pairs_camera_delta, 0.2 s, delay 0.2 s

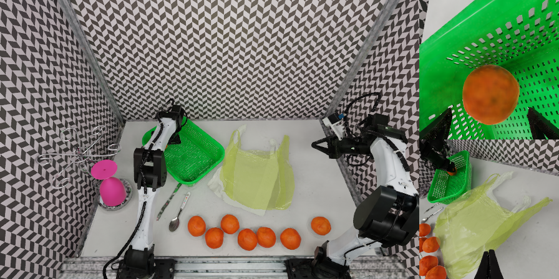R 391 21 802, -66 0 75, 73 -26 64, 0. L -230 17 1059, -45 38 80, 86 -5 51, 87. Camera 903, -1 -63 -78

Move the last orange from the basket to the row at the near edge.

R: position x=+0 y=+0 z=+0 rotation rx=+0.0 ry=+0.1 rz=+0.0 | L: position x=-12 y=-1 z=+19 rotation rx=+2.1 ry=+0.2 rz=+0.8 grip=+1
